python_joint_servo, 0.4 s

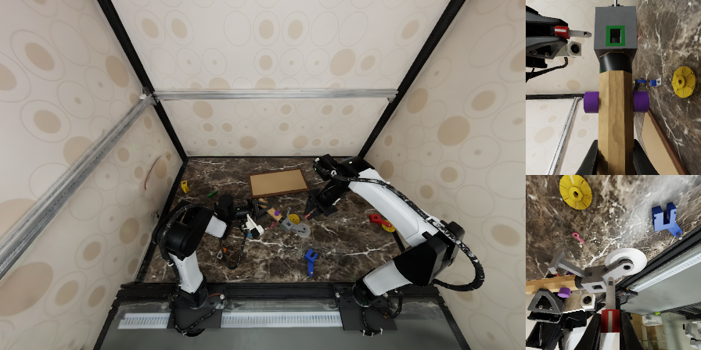R joints 27 93 92 -86 -25 87, 229 -108 219, -17 41 -90, -88 -48 -6, 15. L joints -21 108 31 71 59 96, 298 37 141, 17 -98 -5, -1 5 -100, 28. Camera -55 64 799, 63 -1 -77, -1 -100 0
right.servo_j([0.465, 1.631, 1.601, -1.498, -0.439, 1.525])
right.gripper.move(0.015)
left.servo_j([-0.362, 1.882, 0.537, 1.236, 1.030, 1.671])
left.gripper.move(0.028)

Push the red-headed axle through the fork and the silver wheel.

right.servo_j([0.475, 1.571, 1.494, -1.468, -0.504, 1.547])
right.gripper.move(0.000)
left.gripper.move(0.000)
